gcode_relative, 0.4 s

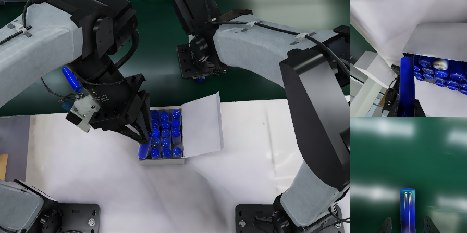R 332 -66 16, 32 7 -95, 21 -98 -1, 37. L 141 36 125, -46 -45 -77, 89 -24 -40, 17. Camera -21 -26 685, 33 2 -94, 1 -100 -2

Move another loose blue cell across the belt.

T1 G91 G1 X0.0 Y-0.5 Z-0.9 A-0.3 B0.0 C0.0 S38.1
T2 G91 G1 X5.6 Y-5.3 Z-0.5 A0.0 B0.0 C0.0 S1.2
